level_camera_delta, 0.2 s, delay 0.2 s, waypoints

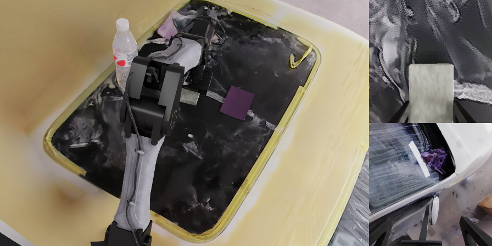R 372 575 -224, 43 88 19, 38 1 -93, 92. L 22 826 788, 1 92 38, 96 10 -26, 52. Camera 886, 0 78 62, 100 0 0

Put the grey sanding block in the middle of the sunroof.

R500500500 L502508508503501497494
